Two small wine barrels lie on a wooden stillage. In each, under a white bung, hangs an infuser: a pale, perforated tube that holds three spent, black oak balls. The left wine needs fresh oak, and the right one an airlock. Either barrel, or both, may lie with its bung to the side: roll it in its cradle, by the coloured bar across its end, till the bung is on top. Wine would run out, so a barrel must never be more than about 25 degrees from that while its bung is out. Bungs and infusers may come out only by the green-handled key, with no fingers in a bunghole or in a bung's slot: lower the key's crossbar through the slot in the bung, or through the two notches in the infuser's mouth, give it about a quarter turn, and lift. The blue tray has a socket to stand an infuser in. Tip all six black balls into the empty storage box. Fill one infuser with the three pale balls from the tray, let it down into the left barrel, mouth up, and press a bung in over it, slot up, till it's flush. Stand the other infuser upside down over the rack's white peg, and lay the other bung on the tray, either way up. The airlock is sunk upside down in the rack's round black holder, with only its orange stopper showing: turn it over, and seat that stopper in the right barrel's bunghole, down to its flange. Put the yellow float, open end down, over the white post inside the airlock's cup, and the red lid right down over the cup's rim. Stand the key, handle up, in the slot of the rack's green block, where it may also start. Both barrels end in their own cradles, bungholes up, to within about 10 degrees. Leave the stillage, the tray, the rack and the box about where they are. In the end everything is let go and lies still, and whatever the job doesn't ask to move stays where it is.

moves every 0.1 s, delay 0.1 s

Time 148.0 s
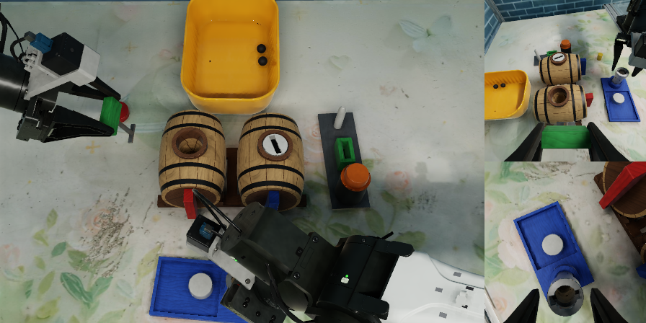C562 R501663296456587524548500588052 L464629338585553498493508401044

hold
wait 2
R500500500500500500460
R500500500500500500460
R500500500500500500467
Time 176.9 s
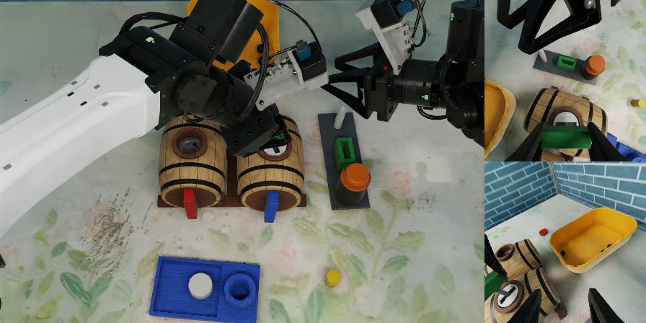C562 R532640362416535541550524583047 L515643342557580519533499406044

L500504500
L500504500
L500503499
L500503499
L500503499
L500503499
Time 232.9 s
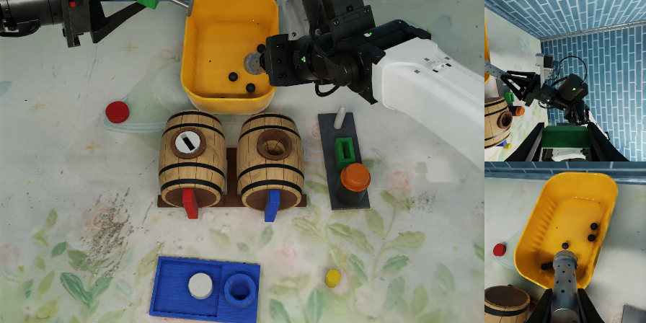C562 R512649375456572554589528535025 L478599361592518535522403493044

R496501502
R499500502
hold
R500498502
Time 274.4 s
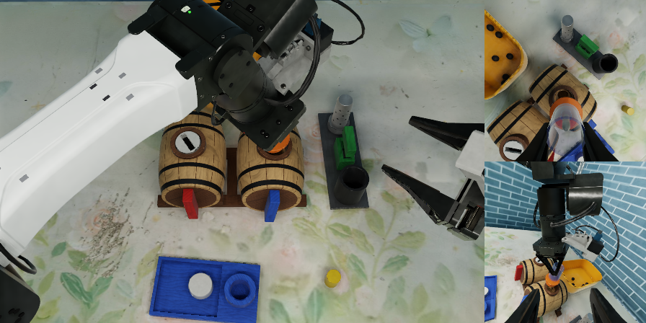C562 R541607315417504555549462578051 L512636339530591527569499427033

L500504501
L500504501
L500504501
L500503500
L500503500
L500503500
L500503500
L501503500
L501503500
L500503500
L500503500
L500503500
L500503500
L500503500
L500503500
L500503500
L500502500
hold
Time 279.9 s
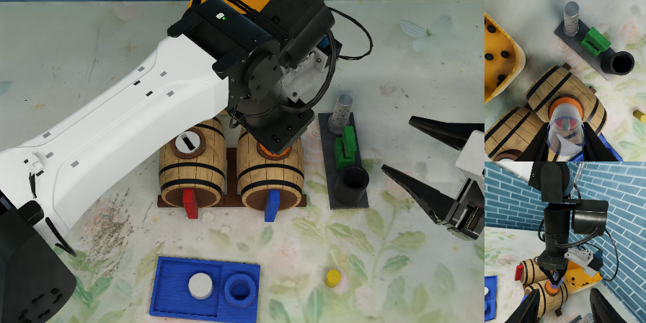C562 R541607315417504555550462578051 L514644342523594525568503427033

L499503500
L498505499
L498505499
L499505499
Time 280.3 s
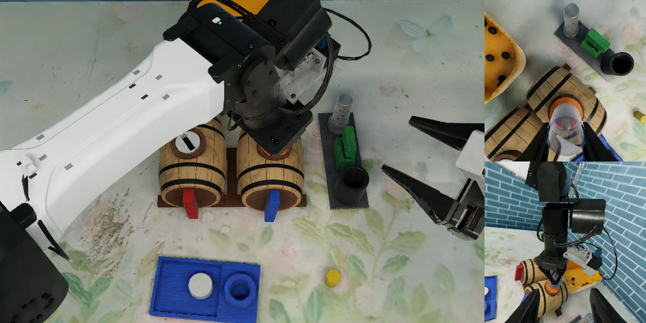C562 R541607315417504555550462578051 L514644342524593526569503427033

L499505500
L499505500
L499505499
L499505500
L499505499
L499504499
L499504500
L499504500
L499504499
L499504499
L499504499
R501520499490502497500 L499504499499500501523
R503540498480505494500 L499504499499500501523
R505564490470507488500 L499504500499500501520
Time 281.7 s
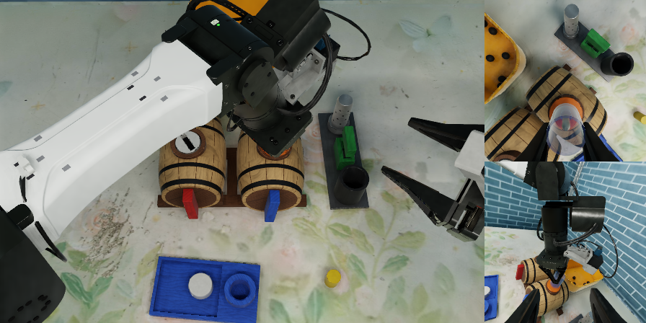C562 R541611315417509555550467580051 L513646341523594526568503427054

R507580483464509482500 L501498502
R507587474463507473495 L502491503
R507589470464504467495 L503486503
R508583470467499461494 L503474503
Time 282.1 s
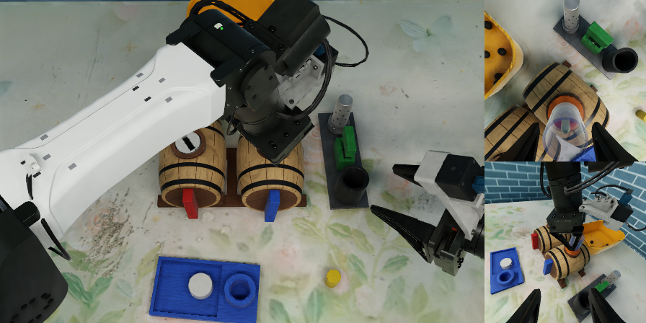C562 R541633309425542551550486585046 L514646342523594525568503427054

R509574474471496457500 L502466502502500499500
R508567479476491456495 L499461499
R507561482480487456500 L496461496499499501500
R503551489485485461495 L489471496497493502500
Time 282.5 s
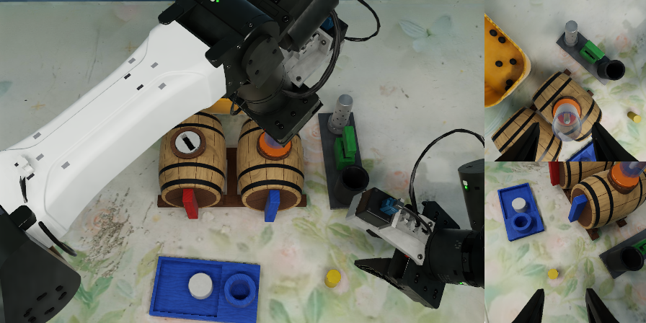C562 R540654302444578527540497592041 L516636343526593528569503427054

R498541495490484467500 L483482496495487503500
R494527501495486477500 L469496500493475503500
R491518504498488485500 L461500507494465502500
R494507505500492491500 L445505520496454501500
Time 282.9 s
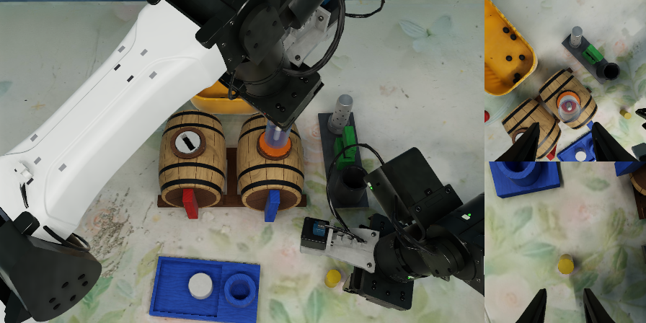C562 R538669299468595506525502597037 L513630343522593528576502435054

R495501505502494495500 L432508528498447500500
R497497504502496498500 L422511532501444499500
R498496503502497499500 L420505534506443497500
R498496503501497499500 L424505535511445496500
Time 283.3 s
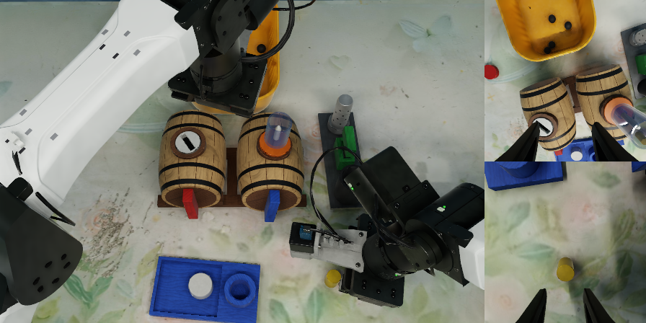C562 R537671299473596504521502598037 L489642352498597525599506485054

R497496503501497499500 L429509537513446496500
R497496503501497499500 L433520535514448497500
R498497501 L436527534514449498500
L443534530514453499500
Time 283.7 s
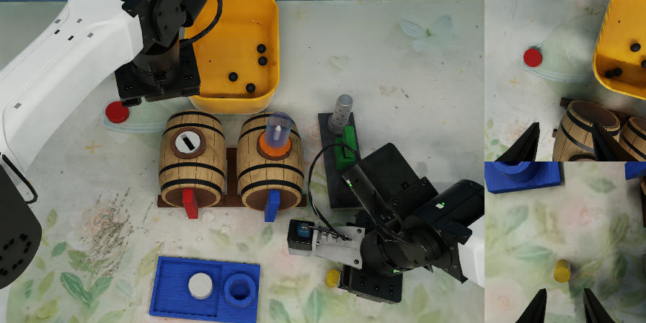C562 R537671301472596505520500598037 L470651361486595526595506530054

R501501497 L450537529514457499500
R501501498 L463539524511466500500
L472540520508474501500
L482528514506483502500
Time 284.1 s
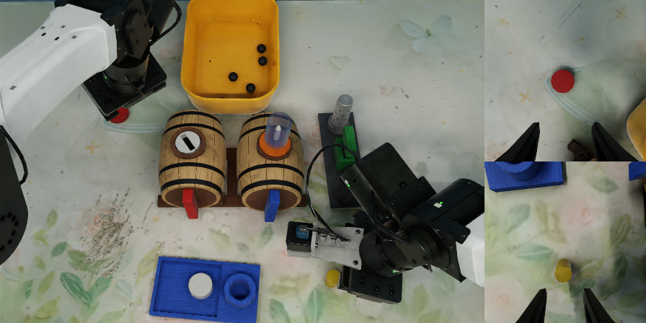C562 R537671300473596504518501598037 L455664367475593526577502564054

L488515510505489502500
L492503507505493501500
L493498505504495502500
L492499502502496502500
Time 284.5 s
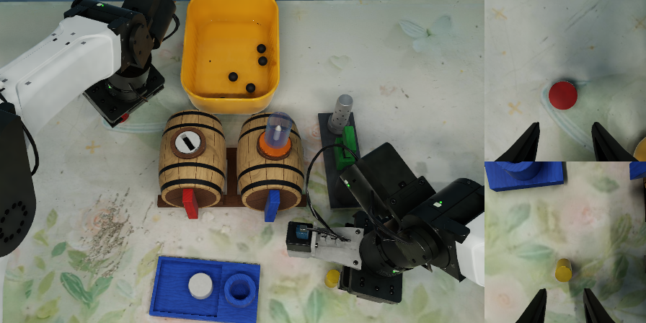C562 R537671300474596504518501598037 L454671370473592527570499571054

L492498501501496502500
L492498501501497502500
L492498500501497502500
L493498500501497502500
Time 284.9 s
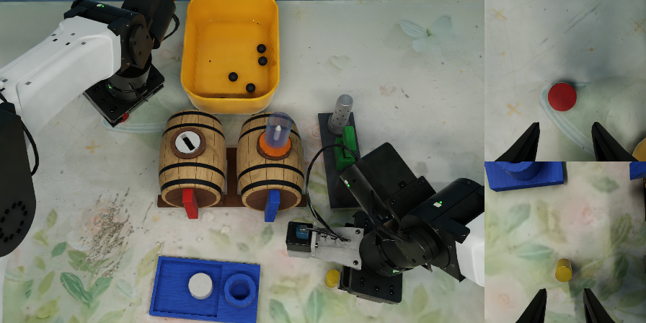C562 R537671300474596504518501598037 L453670370473592528570499572054

L495499500
L497499499
hold
hold
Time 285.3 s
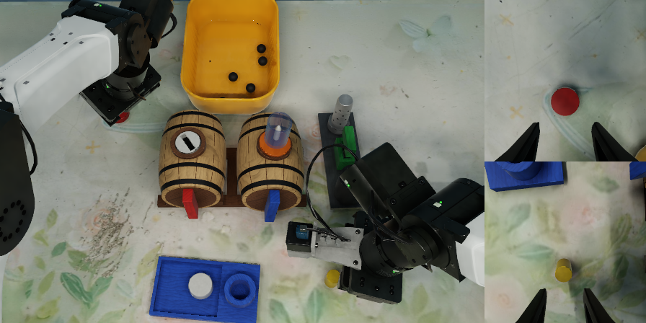C562 R537671300474596504518501598037 L452670371471591528568499573054

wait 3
R498501500501496500500
R496503500502491501500
R493507500501488501500
R491510501501488501500
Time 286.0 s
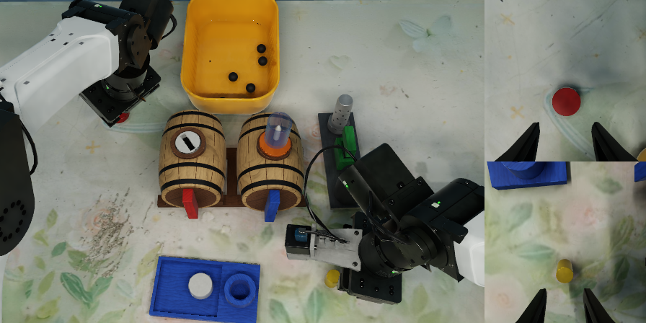C562 R537671300474596504515500599037 L451670370470591528568500574054

R491510502501491501500
R491507503501494502500
R493506504501496503500
R494508503501498503500
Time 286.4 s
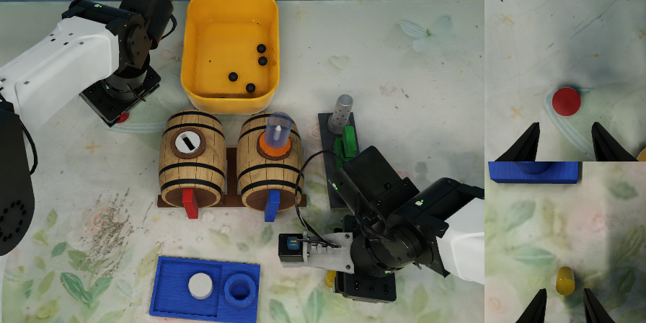C562 R535675300475597501507500600037 L451670370470591528568500574054

R495508501500498502500
R496509498
R498508496
R499507495
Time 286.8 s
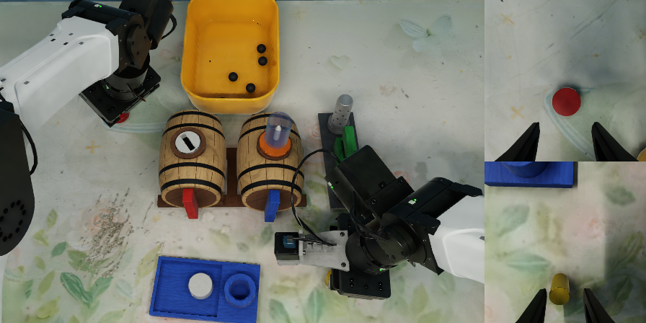C562 R534676302474597502506499600037 L451670370470591528568500574054

R500506495
R501506494
R502506493
R502506493
